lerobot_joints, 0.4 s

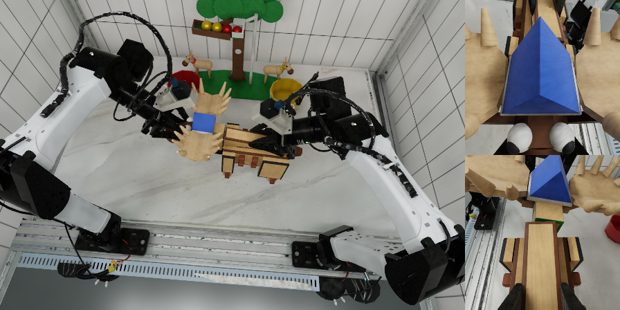R joints 24 66 64 -45 -51 -44, 206 -71 288, 7 89 -46, 100 -5 5, 31. L joints -18 85 86 -81 50 66, 221 95 281, -14 -76 -63, -99 5 16, 41. Camera -147 -41 847, 48 3 -88, 7 -100 1
{"right_j1.pos": 24.2, "right_j2.pos": 66.2, "right_j3.pos": 64.1, "right_j4.pos": -45.3, "right_j5.pos": -51.2, "right_j6.pos": -44.3, "right_grip.pos": 34, "left_j1.pos": -17.7, "left_j2.pos": 84.7, "left_j3.pos": 86.0, "left_j4.pos": -80.9, "left_j5.pos": 50.4, "left_j6.pos": 66.2, "left_grip.pos": 44}

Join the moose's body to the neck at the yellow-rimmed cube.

{"right_j1.pos": 24.3, "right_j2.pos": 66.2, "right_j3.pos": 64.3, "right_j4.pos": -46.0, "right_j5.pos": -50.4, "right_j6.pos": -44.1, "right_grip.pos": 0, "left_j1.pos": -17.7, "left_j2.pos": 84.7, "left_j3.pos": 86.3, "left_j4.pos": -82.0, "left_j5.pos": 50.5, "left_j6.pos": 65.4, "left_grip.pos": 91}
